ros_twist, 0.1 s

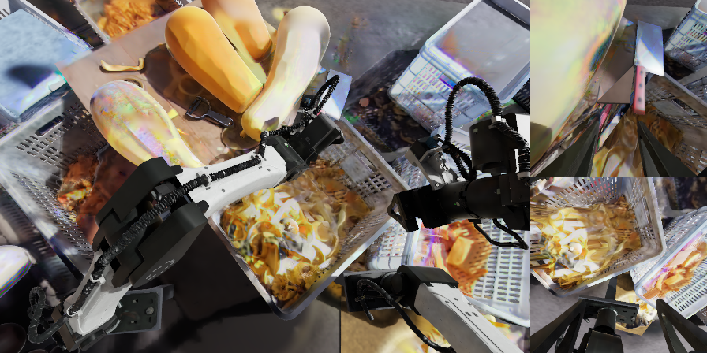R 164 -324 150, 14 4 -99, 19 -98 -1, 94. L 392 -144 33, 67 -25 -70, -29 -95 6, 51. Camera 90 -7 611, 31 -6 -95, -7 -100 4

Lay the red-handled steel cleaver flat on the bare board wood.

right_twist: {linear: {x: 0.000, y: 0.000, z: 0.000}, angular: {x: 0.00, y: 0.00, z: 0.00}}
right_gripper: {position: 0.094}
left_twist: {linear: {x: 0.007, y: -0.009, z: -0.001}, angular: {x: -0.03, y: -0.02, z: 0.01}}
left_gripper: {position: 0.050}
